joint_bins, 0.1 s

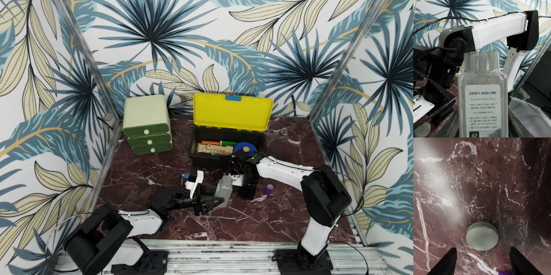R joints 35 105 67 -51 0 -37, 265 -119 37, 0 0 -100, 95 -31 0, 61. L joints -39 79 14 77 47 -33, 169 14 231, 7 -99 15, -91 0 43, 45. Camera -102 68 904, 61 -2 -79, -1 -100 1

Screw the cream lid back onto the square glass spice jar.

128 129 127 130 128 128 178 128 128 128 128 128 128 0
